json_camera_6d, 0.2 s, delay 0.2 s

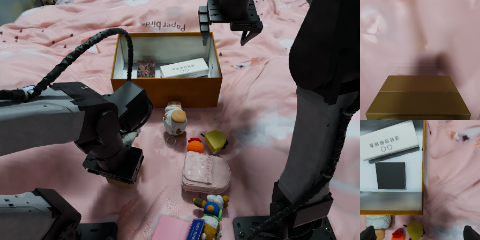R 105 -189 603, -5 46 89, 100 -2 6, 89. L -129 121 561, 0 55 83, 96 22 -15, 56. Camera 677, 2 -62 -78
{"right": {"position": [0.105, -0.189, 0.603], "rotation": [-0.047, -0.890, 0.454, 0.998, -0.020, 0.065], "gripper": 0.089}, "left": {"position": [-0.129, 0.121, 0.561], "rotation": [0.265, -0.804, 0.532, 0.964, 0.219, -0.150], "gripper": 0.056}}

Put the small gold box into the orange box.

{"right": {"position": [0.104, -0.189, 0.601], "rotation": [-0.048, -0.890, 0.453, 0.997, -0.015, 0.076], "gripper": 0.089}, "left": {"position": [-0.129, 0.099, 0.532], "rotation": [0.266, -0.794, 0.546, 0.964, 0.221, -0.148], "gripper": 0.053}}
